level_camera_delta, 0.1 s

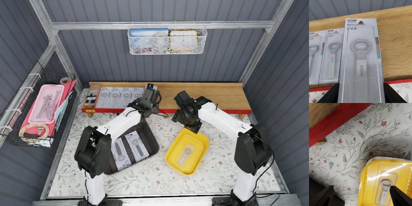R 152 778 468, -3 97 24, 86 14 -50, 87. L -39 738 578, 2 68 73, 99 9 -12, 68. Camera 902, -1 78 62, 100 1 0

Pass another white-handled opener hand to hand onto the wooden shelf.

R518511484498505493500 L516501529498495493486
